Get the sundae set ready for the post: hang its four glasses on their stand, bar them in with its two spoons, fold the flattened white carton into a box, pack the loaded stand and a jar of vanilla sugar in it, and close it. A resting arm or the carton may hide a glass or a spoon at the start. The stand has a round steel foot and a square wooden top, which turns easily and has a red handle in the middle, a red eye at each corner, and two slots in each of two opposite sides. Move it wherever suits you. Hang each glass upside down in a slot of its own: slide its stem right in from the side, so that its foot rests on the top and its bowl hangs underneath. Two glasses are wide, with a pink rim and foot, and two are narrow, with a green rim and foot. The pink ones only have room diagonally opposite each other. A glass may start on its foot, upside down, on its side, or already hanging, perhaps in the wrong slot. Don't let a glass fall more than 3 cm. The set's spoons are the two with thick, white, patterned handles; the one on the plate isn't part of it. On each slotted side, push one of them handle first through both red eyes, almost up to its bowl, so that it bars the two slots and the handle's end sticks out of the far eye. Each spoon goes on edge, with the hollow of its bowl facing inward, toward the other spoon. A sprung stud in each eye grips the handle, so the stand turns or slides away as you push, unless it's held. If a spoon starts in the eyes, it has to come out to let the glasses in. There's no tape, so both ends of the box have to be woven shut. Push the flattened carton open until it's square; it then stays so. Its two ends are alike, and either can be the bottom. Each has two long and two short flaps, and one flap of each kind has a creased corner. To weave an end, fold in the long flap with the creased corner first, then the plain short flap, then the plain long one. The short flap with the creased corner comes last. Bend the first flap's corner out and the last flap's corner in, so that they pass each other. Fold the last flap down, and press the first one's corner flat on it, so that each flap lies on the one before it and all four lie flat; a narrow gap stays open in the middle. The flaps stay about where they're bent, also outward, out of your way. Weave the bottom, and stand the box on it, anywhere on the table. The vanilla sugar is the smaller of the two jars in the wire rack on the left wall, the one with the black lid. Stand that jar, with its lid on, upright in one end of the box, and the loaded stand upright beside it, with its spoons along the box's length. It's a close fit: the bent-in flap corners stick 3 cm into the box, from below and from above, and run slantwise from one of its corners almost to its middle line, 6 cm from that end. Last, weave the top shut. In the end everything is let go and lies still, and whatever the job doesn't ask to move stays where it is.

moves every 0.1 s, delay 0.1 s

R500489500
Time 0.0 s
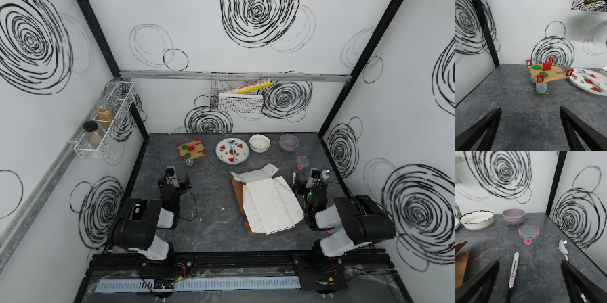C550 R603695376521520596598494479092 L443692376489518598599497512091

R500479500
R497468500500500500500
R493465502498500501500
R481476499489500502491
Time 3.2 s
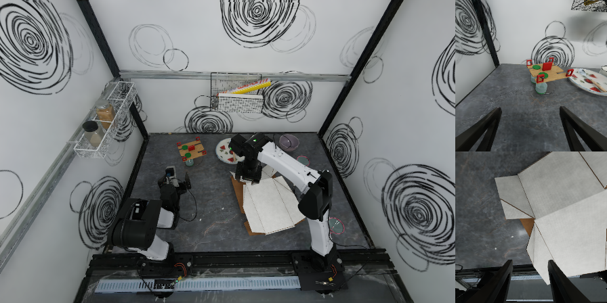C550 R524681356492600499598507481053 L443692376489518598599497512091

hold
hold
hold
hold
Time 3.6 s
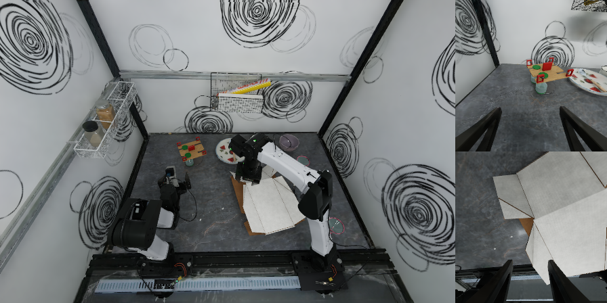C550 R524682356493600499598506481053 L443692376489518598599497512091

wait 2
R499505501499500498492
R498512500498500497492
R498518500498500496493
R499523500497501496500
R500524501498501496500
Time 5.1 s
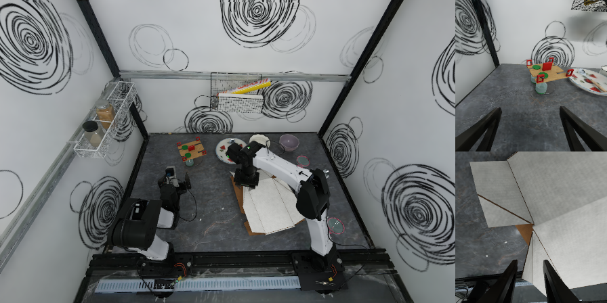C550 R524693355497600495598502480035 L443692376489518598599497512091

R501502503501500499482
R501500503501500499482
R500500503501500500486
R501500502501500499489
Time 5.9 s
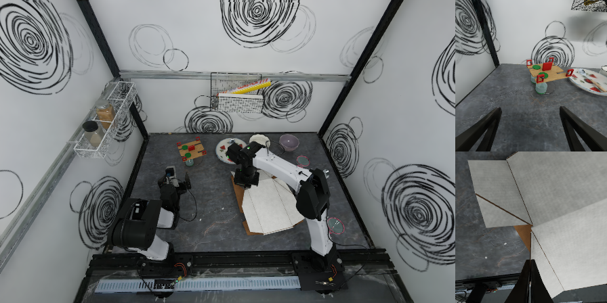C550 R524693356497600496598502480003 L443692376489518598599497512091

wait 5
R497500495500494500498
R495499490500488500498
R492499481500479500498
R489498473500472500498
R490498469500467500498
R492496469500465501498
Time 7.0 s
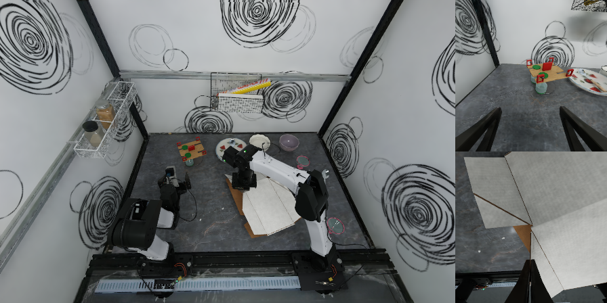C550 R521695350500600494600500502003 L443692376489518598599497512091

R495492470501464502498
R496490472501464503498
R498490474501464503498
R499490476501464503498
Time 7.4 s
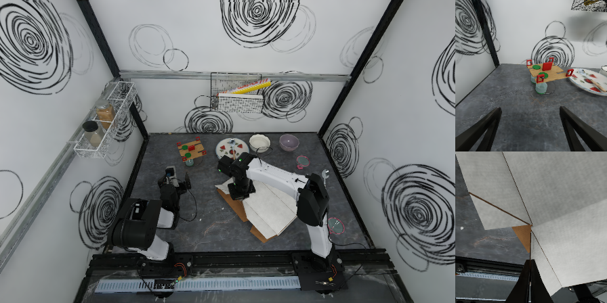C550 R519695341503600493594500535003 L443692376489518598599497512091

R502491478502464503498
R504491479502464503498
R506491481502463503498
R507490483502463504498
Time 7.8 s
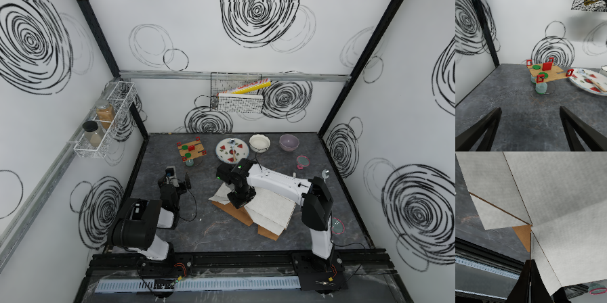C550 R520695335504600493580501560003 L443692376489518598599497512091

R509491486502463503498
R510491488501463503498
R511492491501462504498
R512493492501462504498
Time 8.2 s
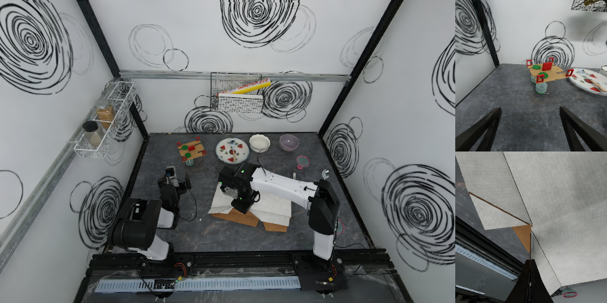C550 R524694331507600494552502585003 L443692376489518598599497512091

R514493495501462504498
R514492498502462504498
R514493502501462504498
R515493504501462503498
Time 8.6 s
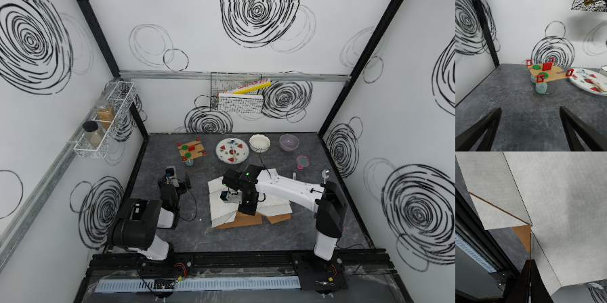C550 R528694329507600495519503598003 L443692376489518598599497512091

R517494507501463503498
R518494508501463503498
R518494510501462503498
R517494512500462503498
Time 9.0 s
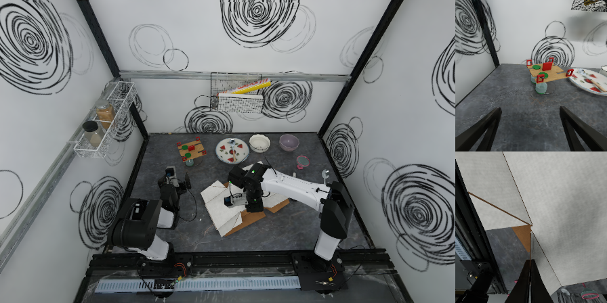C550 R532694333508600498490503599003 L443692376489518598599497512091

R517495515500462503498
R517495516500461503498
R516495517500461503498
R515495517500461503498
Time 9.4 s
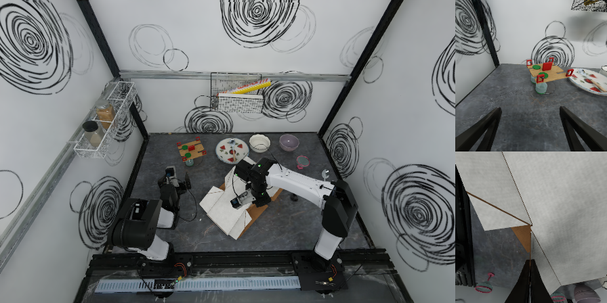C550 R537694340508600500458504591003 L443692376489518598599497512091

R514495518500461503498
R512495520500461502498
R509495520500463502498
R506495521500465502498
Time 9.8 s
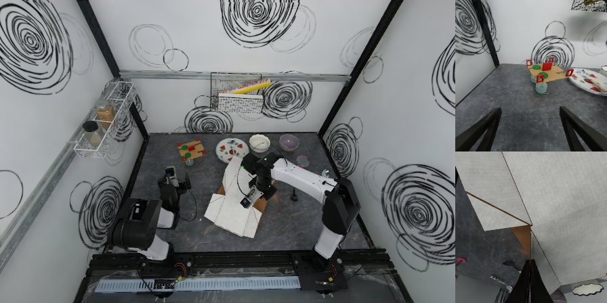C550 R542693348506600503427503568003 L443692376489518598599497512091

R505497518499469502498
R505499515499473501498
R502499507498480501498
R500499501498487501498
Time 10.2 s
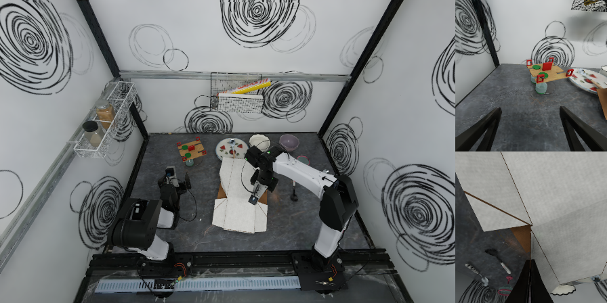C550 R544693355505600504413503549003 L443692376489518598599497512091

R499499497498492501498
R500499496498496501498
R500499496498497501498
R500499496498498501498
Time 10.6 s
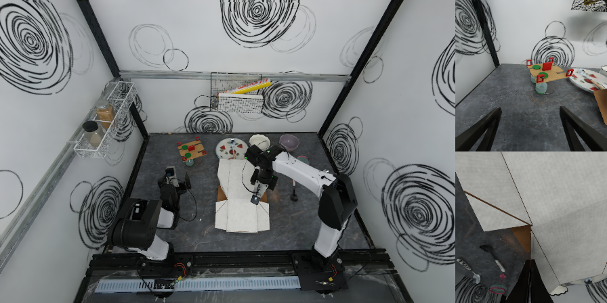C550 R544693355505600505410503544003 L443692376489518598599497512091

R500499495498498501498
R500499495
R500499496
R501499496
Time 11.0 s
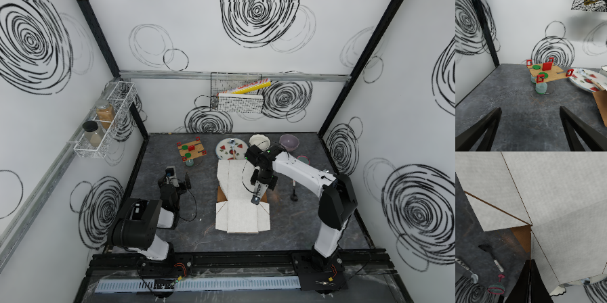C550 R544693355505600504409502542003 L443692376489518598599497512091

R501499497
R501499497
R502499498
R502499499
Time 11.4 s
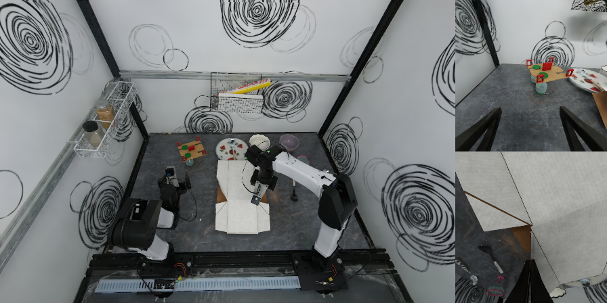C550 R543693354504600503409502542003 L443692376489518598599497512091

R502499499
R501499499
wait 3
R501501501 L500490500
R501503502 L500480500
R501506503 L503473501499501498500
R501508504 L506473503498503496500
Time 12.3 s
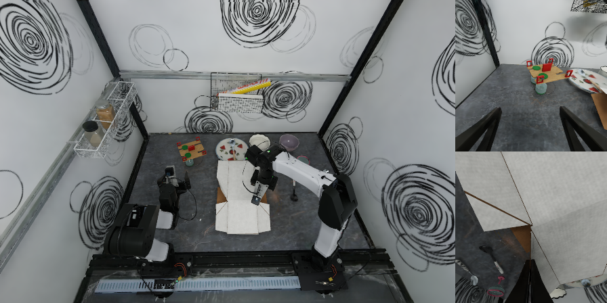C550 R544693354504600502409503542003 L443686376489516598599497511091

R500507504501501501528 L514492504491506490492
R499505505501500501528 L523508504485510484492
R498504505501500501519 L536518505479516476485
R497503505 L545519505476521469489
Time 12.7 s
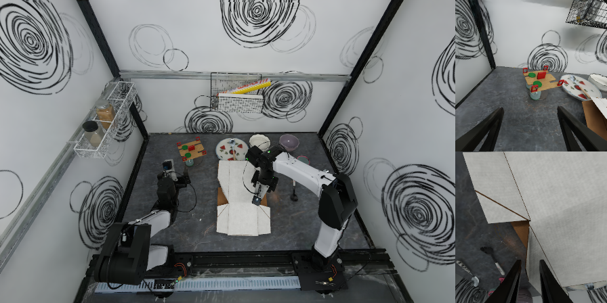C550 R545694354505600502410504543029 L447683378498524597599486506079

R497503505 L549517504476523466486
R497503505 L551517502476523465491
R497493504 L546518500477520469491
R498483502 L539515499480517473500
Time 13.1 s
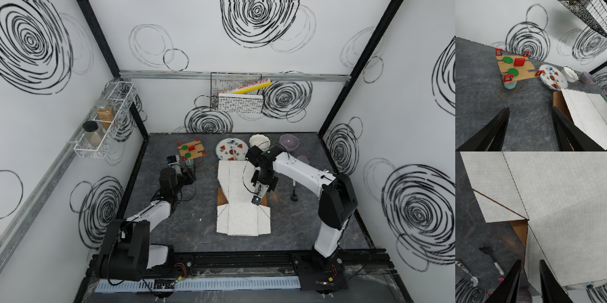C550 R544694354504600502410503542029 L461688380527540587589455493063

R498471500501501501500 L536508499482516474493
R498464498 L536505501483516473495
R498466489500507504495 L542504502481519469493
R497470481501513508495 L547505503479521464495
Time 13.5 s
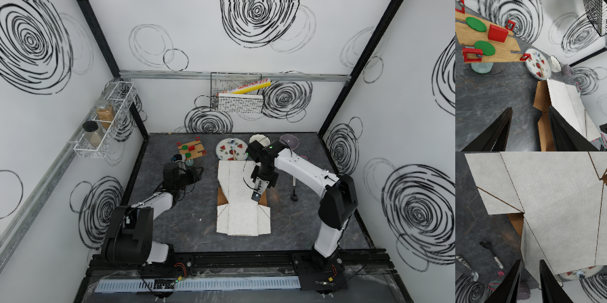C550 R543685356501600505410499543028 L472692381550545574573433491055

R494474470502522514489 L547504502479522464500
R490475465504529519492 L545499501481521465500
R482486460506535525491 L538492501486518470500
R476496462508541529495 L531487501491515475500
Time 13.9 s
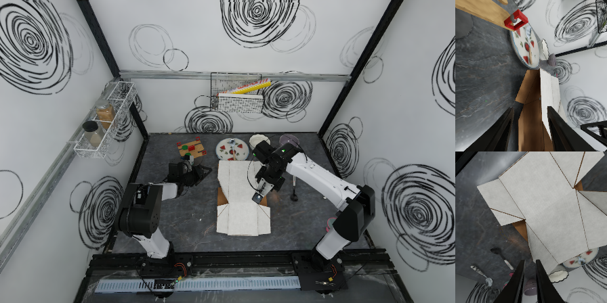C550 R543678345488599511423484561015 L484698382575539553546411500053

R472509464509546533494 L521485500496510484500
R468514471510549536500 L514485499499507490500
R467515477512552538500 L509487500501505494500
R467512481513555540500 L506489502502504496500
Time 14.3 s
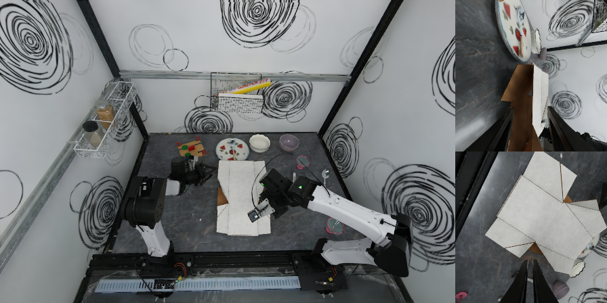C550 R540686326471592525456464582010 L488696382582532546535406503053

R467511483514557542500 L505491502502503497500
R468510484514558544500 L504493502502503498500
R471518486513556543500 L503496501502502499500
R474525487512553543500 L502498500
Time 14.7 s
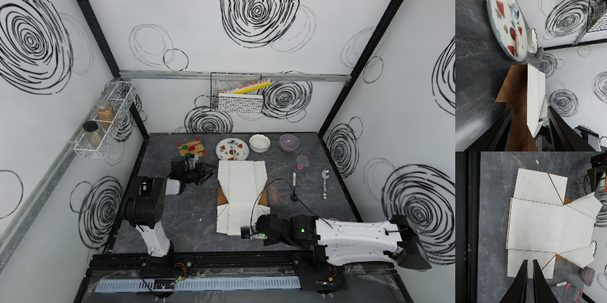C550 R533698313464579549502448585010 L489694382584530545533406500053

R479529491511546539500
R481528493510539537500
R482517496509531533495
R484510497507524529495
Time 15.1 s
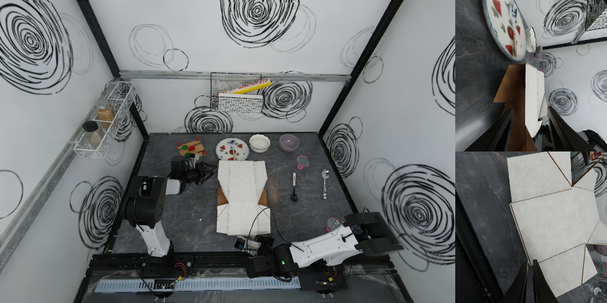C550 R530712308469568566535444575007 L489694382584529545533406500053

R486498500505517524495
R486490501504511520500
R486486501504507516500
R487487501504504512500
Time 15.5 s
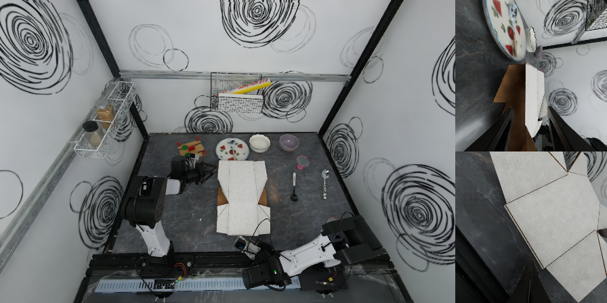C550 R529716307471562572554449566000 L489694382584529545533406500053

R488488500505503510500
R489489501505502509500
R491491501504502507500
R496495501503501504500
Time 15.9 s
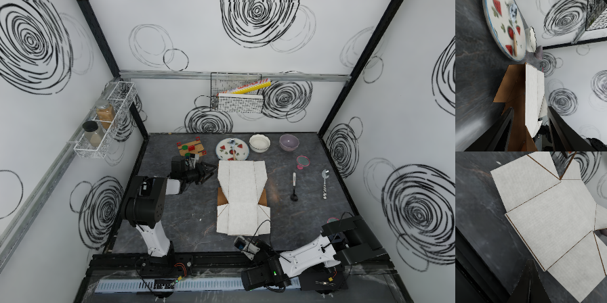C550 R527714307468558574559451564000 L489694382584529545533406500053

R498497501
hold
hold
hold
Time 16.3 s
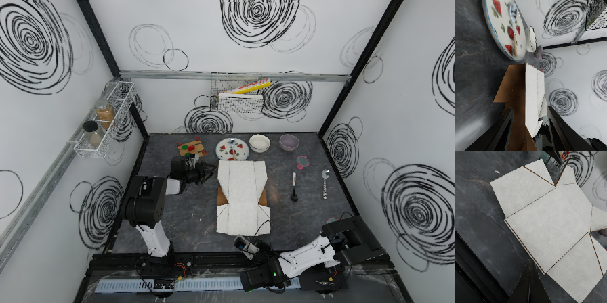C550 R526713308467556576561451563000 L489694382584529545533406499053

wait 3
R501504504498499498500 L507506503500499499493
R501506508496499497500 L514512506500498498493
R501509513494499497500 L523515510499498498487
R502512515492498496500 L527515514499497498490
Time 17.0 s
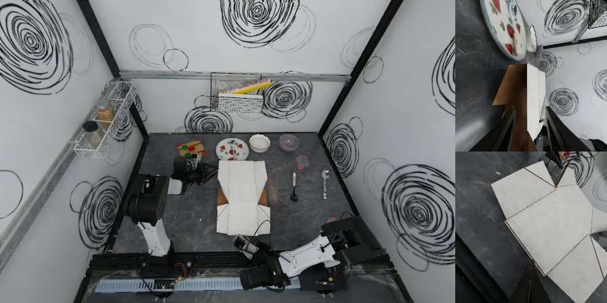C550 R525713310467557575560451563000 L493698382585530544533406500042

R502512513492497496500 L524507517501496498491
R500511509491496497500 L519501519502496498500
R499507504493496499500 L512498516502496498500
R499505500494496499500 L509498514501496498500
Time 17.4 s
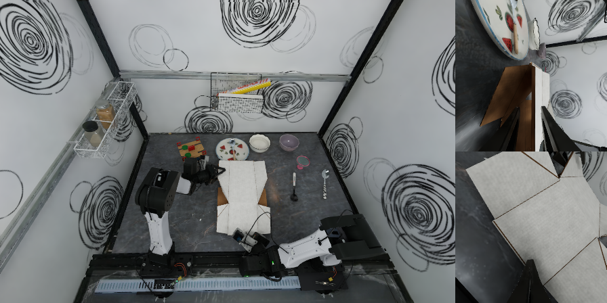C550 R526716314470562572559452566000 L501701386585529544532405500034

R500503498496497500500 L505499508500497499500
R500503498497498500500 L502500505
R501502499497499500500 L499500503
R502502499497499500500 L498500503
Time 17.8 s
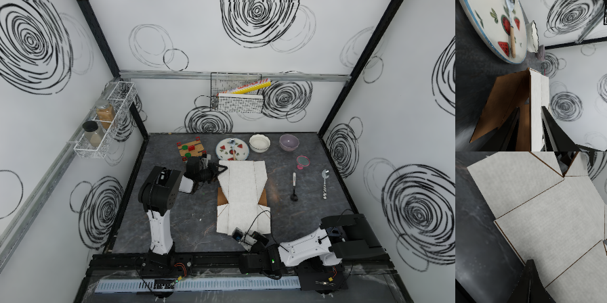C550 R525716314469563571557453567000 L503701388584529545532405500034

R502502499 L499500503500498499491
R502501500 L499500503500498499491
L499500502500499499482
L499500501500499499483
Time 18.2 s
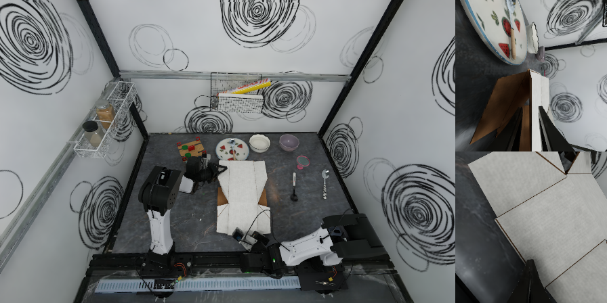C550 R526717314468565569557454569000 L503701389584528546532405500019

L499499500500500499487
L499500500500500500491
L499501499499500500495
hold
